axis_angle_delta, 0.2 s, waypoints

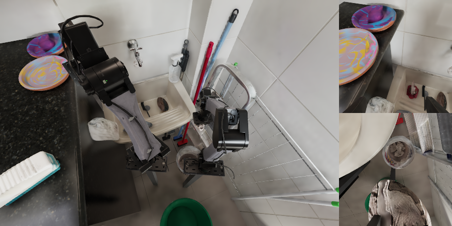R 246 -134 238, 7 0 -100, 17 -99 1, 33. L 183 314 707, 65 59 -49, 67 -74 0, 69. Camera -182 39 1055, 51 1 -86, 6 -100 2

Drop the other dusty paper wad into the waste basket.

right position: -1.5 -1.5 0.0; rotation: 0.04 0.77 0.64 0.8; gripper: 2.9
left position: 0.0 0.0 0.0; rotation: 0.91 0.28 -0.29 0.1; gripper: 6.9
